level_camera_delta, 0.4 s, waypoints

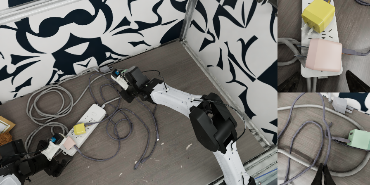R -80 740 409, -51 77 39, 60 0 80, 4. L -318 748 130, 37 80 48, 79 1 -61, 91. Camera 776, -1 88 47, 100 1 0

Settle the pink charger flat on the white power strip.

R500500500500500500496 L512470525529518504501
